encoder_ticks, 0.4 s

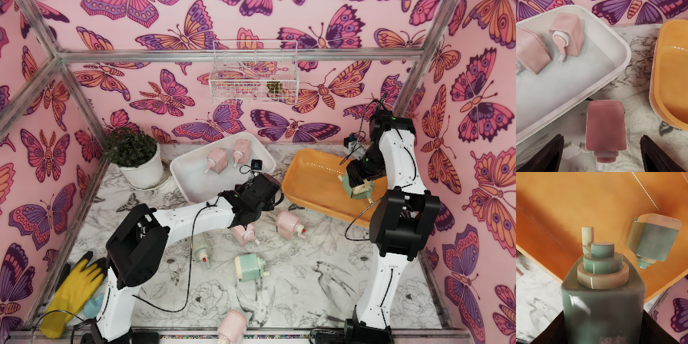R joints -9 120 120 -84 -3 -32, 416 -367 171, 11 5 -99, 39 -92 -1, 55. L joints -51 121 91 -19 -33 -30, 417 -49 120, 78 -8 -62, -11 -99 -2, 75. Camera -132 -60 879, 64 1 -77, 0 -100 -1
1944,3417,3411,1090,2013,1683,55,1473,3420,3082,1833,1668,1701,75

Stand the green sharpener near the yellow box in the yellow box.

1946,3397,3202,1283,2015,1686,15,1473,3436,3091,1837,1664,1696,70
